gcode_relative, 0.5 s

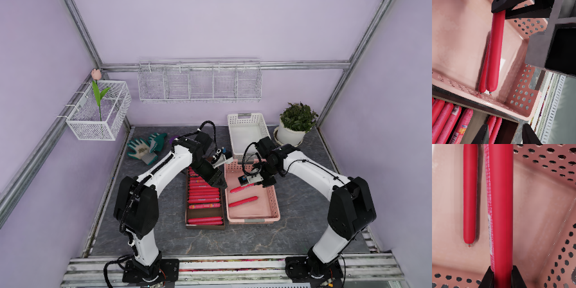R 307 -113 97, 8 27 -96, 93 34 18, 16. L 267 34 159, -21 -63 -74, -73 -41 55, 32. Camera -113 67 870, 64 -1 -77, -2 -100 0

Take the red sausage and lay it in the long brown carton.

T1 G91 G1 X0.6 Y32.8 Z28.6 A6.5 B-14.7 C8.0 S9.5
T2 G91 G1 X5.9 Y-19.4 Z18.3 A-2.5 B5.9 C5.2 S31.7
